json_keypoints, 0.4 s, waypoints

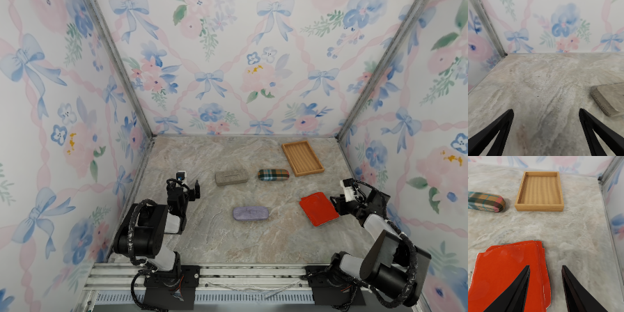R 294 -390 69, 76 15 -63, 21 -98 1, 46. L 367 298 71, 95 3 -31, 2 -100 -2, 93. Camera -126 88 875, 63 -1 -77, 0 -100 2
{"right": {"points": [202.8, -408.1, 145.2, 287.0, -357.4, 69.0, 300.8, -421.9, 69.8]}, "left": {"points": [252.8, 294.4, 109.1, 367.9, 241.5, 70.0, 365.5, 354.1, 72.8]}}

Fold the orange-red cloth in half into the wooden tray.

{"right": {"points": [194.2, -418.0, 150.5, 271.9, -360.1, 72.5, 290.8, -422.4, 72.3]}}
